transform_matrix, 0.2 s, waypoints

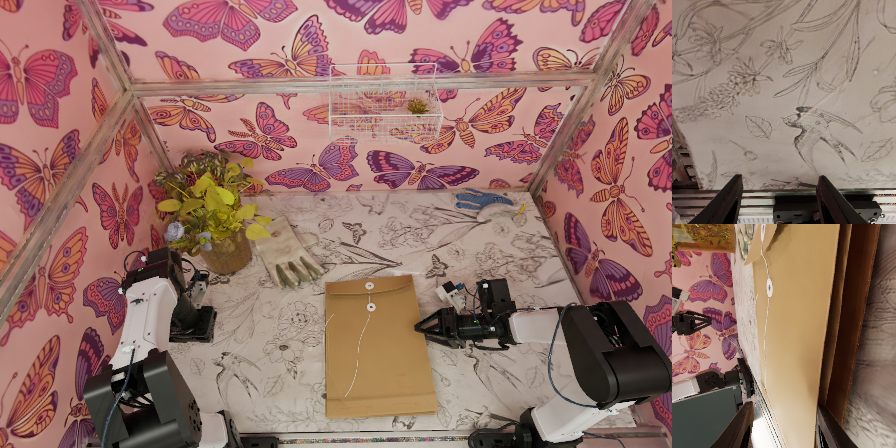R 244 -127 56, 13 89 -43, 2 -44 -90, 45. L 212 385 120, -1 0 -100, -4 -100 0, 56. Camera -111 69 904, 63 1 -78, -1 -100 -2
right matrix: 0.992 0.016 0.126 0.244 -0.106 -0.438 0.893 -0.127 0.069 -0.899 -0.433 0.056; gripper: 0.045
left matrix: 0.999 -0.035 -0.007 0.212 -0.035 -0.999 0.003 0.385 -0.007 -0.003 -1.000 0.120; gripper: 0.056

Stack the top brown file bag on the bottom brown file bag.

right matrix: 0.991 0.017 0.135 0.249 -0.097 -0.609 0.787 -0.152 0.095 -0.793 -0.602 0.053; gripper: 0.047
left matrix: 0.999 -0.035 -0.010 0.208 -0.035 -0.999 0.005 0.384 -0.010 -0.004 -1.000 0.124; gripper: 0.057
